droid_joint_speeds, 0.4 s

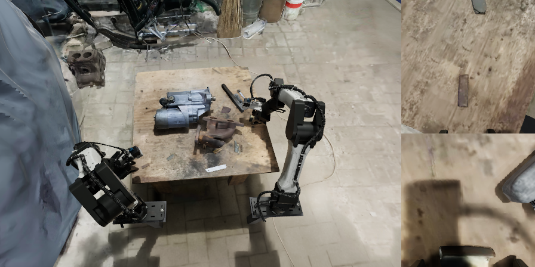R joints -6 125 91 -51 -25 -80, 432 -256 14, 12 41 -91, 97 -26 1, 67. L joints 40 76 39 -63 34 106, 176 305 60, 26 -53 -81, -89 -46 1, 28. Camera -142 49 900, 48 -3 -87, -4 -100 1

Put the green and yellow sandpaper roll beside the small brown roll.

[0.00, -0.01, 0.04, -0.06, -0.01, -0.01, 0.45, 0.00, 0.00, 0.00, 0.00, 0.00, 0.00, 0.70]
